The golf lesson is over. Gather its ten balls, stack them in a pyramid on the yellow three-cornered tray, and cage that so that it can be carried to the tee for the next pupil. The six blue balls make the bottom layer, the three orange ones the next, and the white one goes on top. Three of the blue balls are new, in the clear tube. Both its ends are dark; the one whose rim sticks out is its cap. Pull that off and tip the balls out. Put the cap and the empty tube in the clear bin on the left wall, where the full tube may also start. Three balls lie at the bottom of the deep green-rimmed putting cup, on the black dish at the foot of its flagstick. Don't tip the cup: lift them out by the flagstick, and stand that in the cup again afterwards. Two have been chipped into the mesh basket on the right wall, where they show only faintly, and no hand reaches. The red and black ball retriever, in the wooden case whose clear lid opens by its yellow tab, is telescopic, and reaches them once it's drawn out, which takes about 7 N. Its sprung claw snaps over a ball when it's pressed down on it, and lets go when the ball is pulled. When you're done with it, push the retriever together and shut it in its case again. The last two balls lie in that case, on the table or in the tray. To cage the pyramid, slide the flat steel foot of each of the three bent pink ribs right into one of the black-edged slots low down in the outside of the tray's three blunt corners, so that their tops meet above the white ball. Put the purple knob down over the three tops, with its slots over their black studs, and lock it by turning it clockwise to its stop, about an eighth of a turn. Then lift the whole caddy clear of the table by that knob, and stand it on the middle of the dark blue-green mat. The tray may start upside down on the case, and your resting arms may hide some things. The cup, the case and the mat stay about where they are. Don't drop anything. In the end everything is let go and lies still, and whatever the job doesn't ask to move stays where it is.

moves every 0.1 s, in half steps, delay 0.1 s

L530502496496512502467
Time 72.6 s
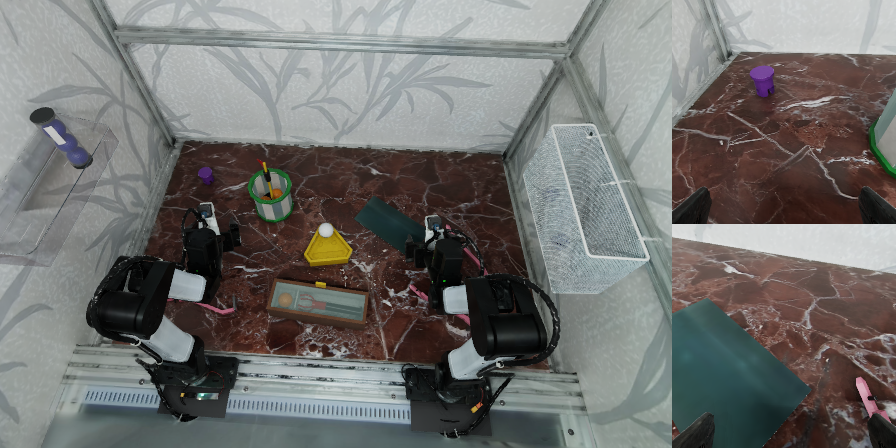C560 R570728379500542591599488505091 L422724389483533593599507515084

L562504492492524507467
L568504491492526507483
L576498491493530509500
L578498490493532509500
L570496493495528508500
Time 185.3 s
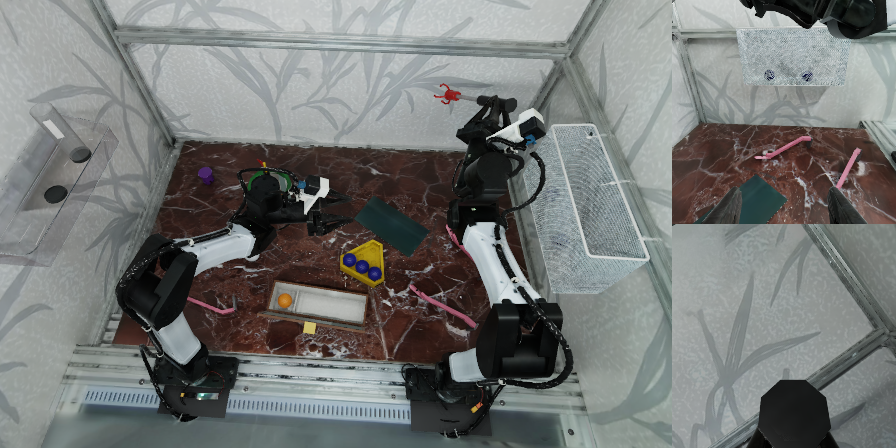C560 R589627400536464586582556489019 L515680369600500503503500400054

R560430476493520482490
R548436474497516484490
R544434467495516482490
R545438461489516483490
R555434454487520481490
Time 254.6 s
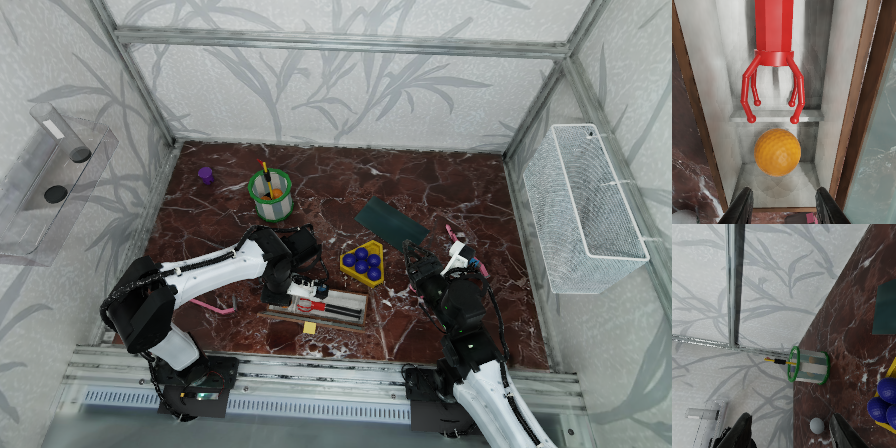C560 R546688349460510591526597501045 L472727334498600499483499401039

L501490508
L502492506
L502496504
L502498502
L502498502
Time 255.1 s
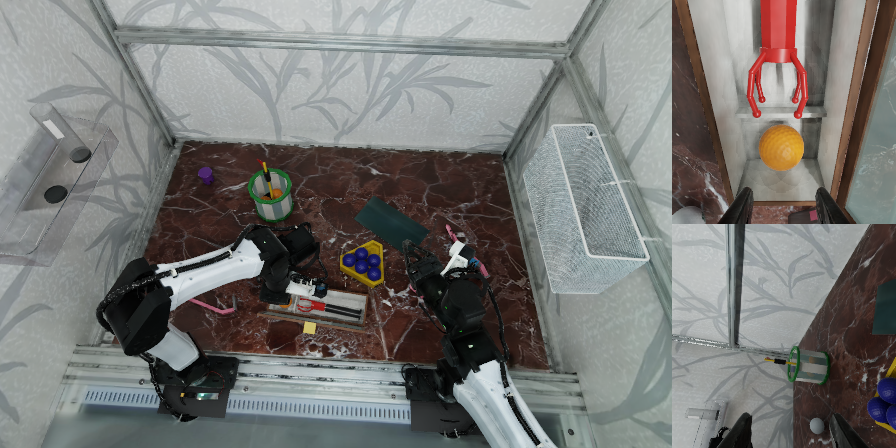C560 R546688349460510591526597501045 L472726335499600500482500402039

L502498502
hold
L502498502
L502498502
hold
L502498502
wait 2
L500520504502500500507
L496538504502500500507
L494552502
L488556497
L492546499
L496544498
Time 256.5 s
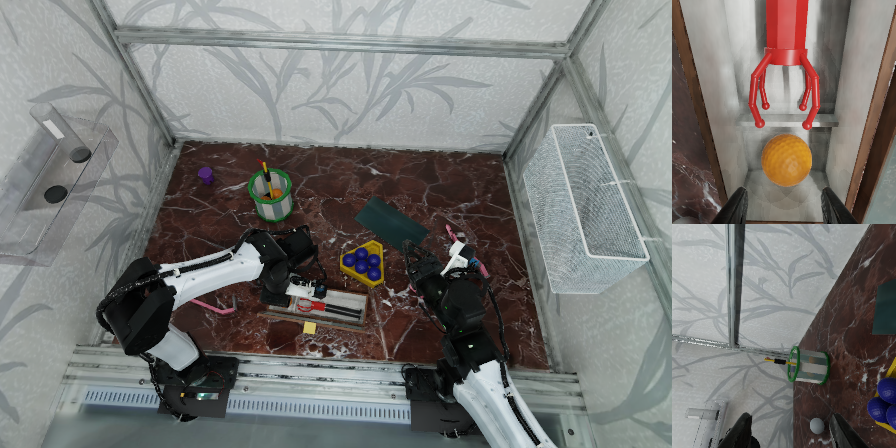C560 R546688349460510591526597501045 L472731336501600503483503402046

L496542496
L491544493494500504500
L491542493494500504500
L491542493494500504500
L491542491494502504500
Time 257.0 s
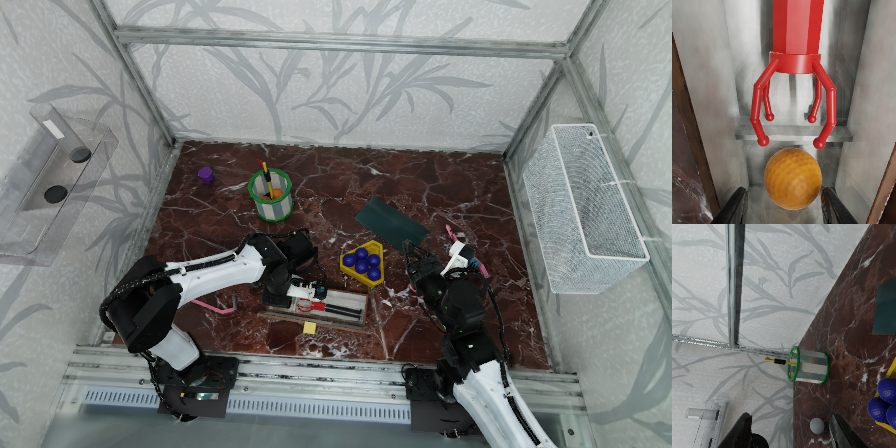C560 R546688349460510591526597501045 L472735337502600503483504402046

L491538489494502504500
L491532491494500506500
L491526491494500504500
L491524491494500504500
L491522491496500504500
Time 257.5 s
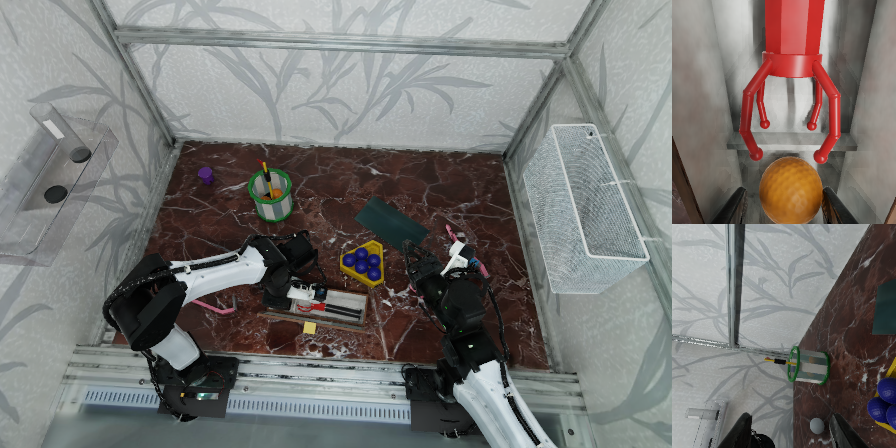C560 R546688349460510591526597501045 L472737336501600503483503402046

L491522491494500504500
L491518493496500504500
L494512494
L496506496
hold
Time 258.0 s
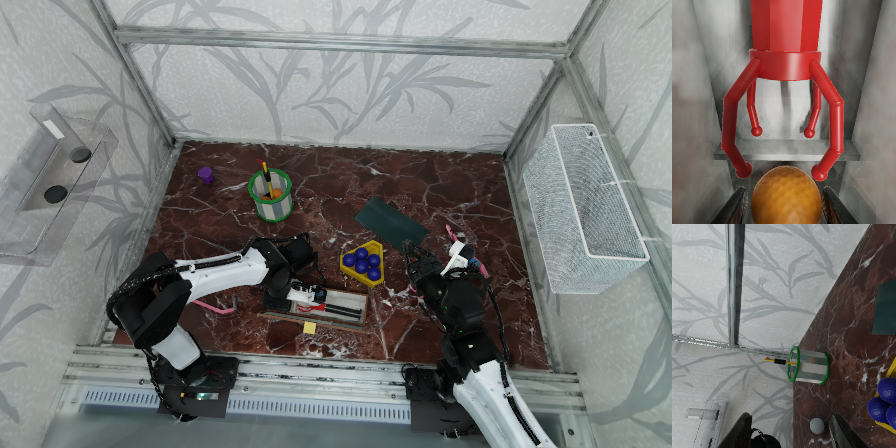C560 R546688349460510591526597501045 L471739336500600502483502402046

hold
hold
L498500498498500502495
L498500498498500502495
L498500498498500502490
L500498498500500500490
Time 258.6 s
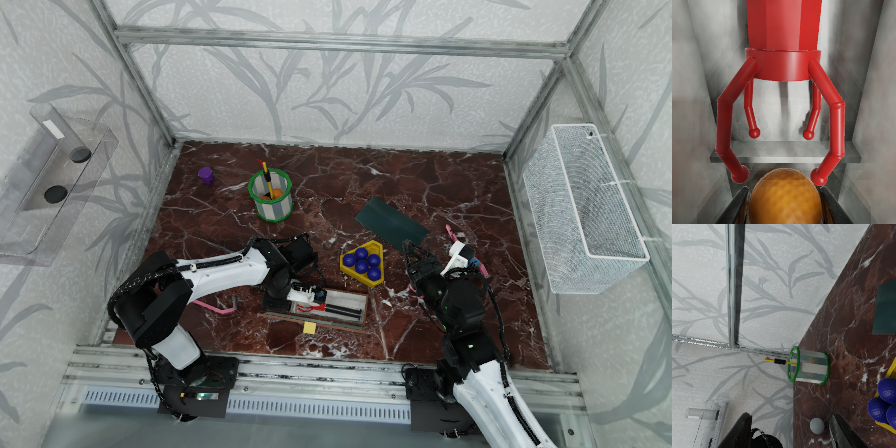C560 R546688349460510591526597501045 L471740336500600501483501402039

L500496500500500500490
L500496500500500500490
L500496500500500500495
L500496500500500500495
L493460492496500502495
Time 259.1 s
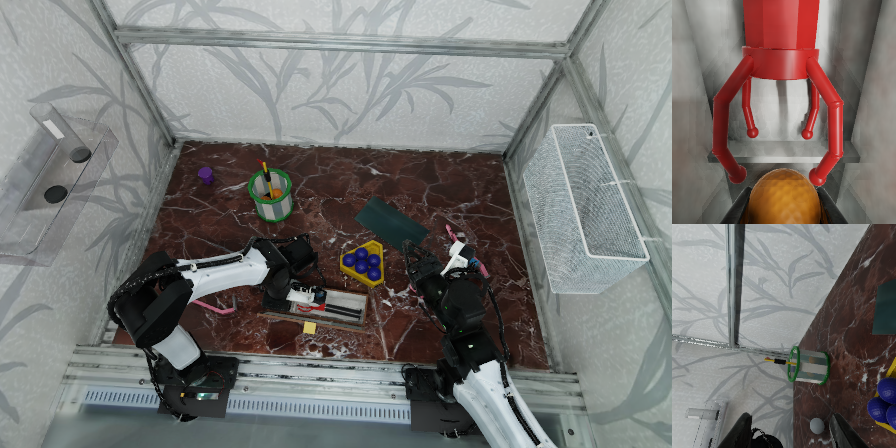C560 R546688349460510591526597501045 L471740335500600501483501402038

L485422485492500507505
L518400505496498496500
L554394524501496486500
L573426535501496480500
L577462533497496482500
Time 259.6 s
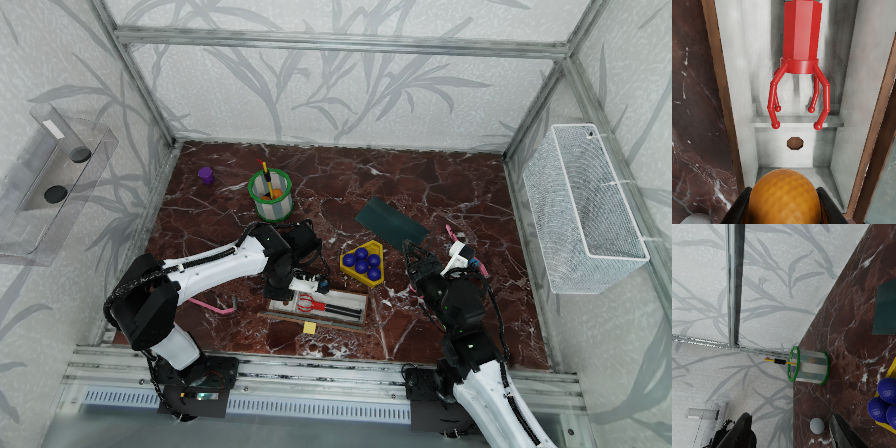C560 R546688349460510591526597501045 L477724340504600503483503402038

L576490531493494484500
L558500520493494488500
L566490525495494484500
L579484532497494480500
L593482543498494478500
